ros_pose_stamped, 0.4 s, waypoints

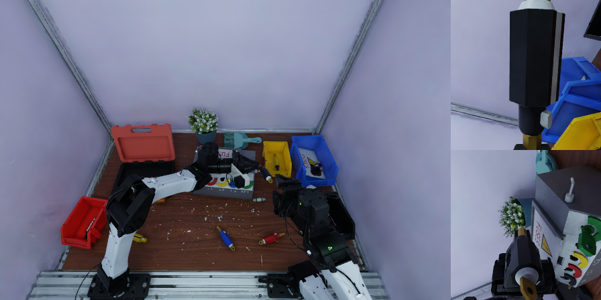R 242 -231 268, 90 25 -37, -39 5 -92, 65. L 351 -175 229, 5 -100 -5, -34 3 -94, 10. Camera -117 -69 877, 64 1 -77, 0 -100 -1
right_pose: {position: {x: 0.2424, y: -0.2309, z: 0.2679}, orientation: {x: -0.620, y: 0.548, z: -0.305, w: 0.472}}
right_gripper: {position: 0.0647}
left_pose: {position: {x: 0.3512, y: -0.1748, z: 0.2295}, orientation: {x: 0.144, y: -0.710, z: 0.682, w: 0.101}}
left_gripper: {position: 0.0104}

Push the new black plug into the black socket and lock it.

right_pose: {position: {x: 0.2469, y: -0.2247, z: 0.2641}, orientation: {x: -0.624, y: 0.541, z: -0.297, w: 0.479}}
right_gripper: {position: 0.0658}
left_pose: {position: {x: 0.3569, y: -0.1764, z: 0.2260}, orientation: {x: 0.152, y: -0.705, z: 0.684, w: 0.107}}
left_gripper: {position: 0.0000}
